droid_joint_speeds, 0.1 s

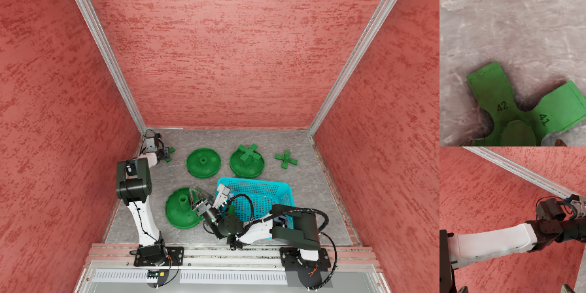R joints 81 112 51 84 40 51, 189 148 243, 76 59 28, 46 -17 -87, 67. L joints 10 120 75 -1 3 2, 528 396 36, 69 8 -72, 12 -99 0, 57. Camera -110 55 878, 63 0 -77, 0 -100 0

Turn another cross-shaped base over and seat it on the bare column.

[0.00, 0.00, 0.00, 0.00, 0.00, -0.01, 0.31, -0.01, 0.13, 0.14, -0.07, -0.03, -0.03, 0.40]
